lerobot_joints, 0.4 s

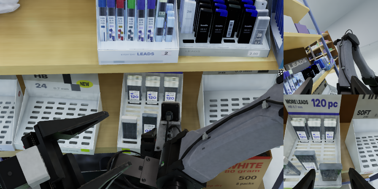R joints 78 99 48 -26 71 74, 209 -60 87, 93 -12 -34, -11 -99 5, 58. L joints -104 37 13 53 -25 39, 15 43 335, 23 -87 44, -81 -42 -40, 65. Camera -251 9 717, 67 -1 -74, -1 -100 1
{"right_j1.pos": 78.3, "right_j2.pos": 99.1, "right_j3.pos": 47.6, "right_j4.pos": -25.9, "right_j5.pos": 70.6, "right_j6.pos": 74.3, "right_grip.pos": 63, "left_j1.pos": -103.6, "left_j2.pos": 36.7, "left_j3.pos": 12.8, "left_j4.pos": 53.4, "left_j5.pos": -25.4, "left_j6.pos": 39.3, "left_grip.pos": 70}

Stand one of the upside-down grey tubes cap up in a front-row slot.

{"right_j1.pos": 77.0, "right_j2.pos": 96.6, "right_j3.pos": 44.9, "right_j4.pos": -16.8, "right_j5.pos": 69.3, "right_j6.pos": 66.8, "right_grip.pos": 58, "left_j1.pos": -103.3, "left_j2.pos": 36.1, "left_j3.pos": 12.8, "left_j4.pos": 53.2, "left_j5.pos": -24.9, "left_j6.pos": 39.0, "left_grip.pos": 70}
